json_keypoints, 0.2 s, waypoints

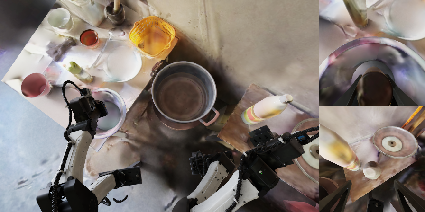R 68 -421 207, 14 -72 -68, -96 -27 9, 93. L 364 279 83, 57 8 -82, 17 -99 2, 49. Camera 131 -33 826, 23 1 -97, -16 -99 -5
{"right": {"points": [50.7, -335.6, 289.4, 121.8, -406.1, 202.2, 13.2, -436.9, 212.3]}, "left": {"points": [295.2, 269.0, 180.9, 369.7, 244.7, 83.7, 357.8, 313.1, 82.3]}}

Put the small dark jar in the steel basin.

{"right": {"points": [51.2, -336.0, 289.8, 121.6, -406.4, 201.8, 12.3, -436.9, 212.6]}, "left": {"points": [295.3, 271.4, 169.8, 368.3, 269.4, 73.6, 363.7, 296.2, 73.4]}}
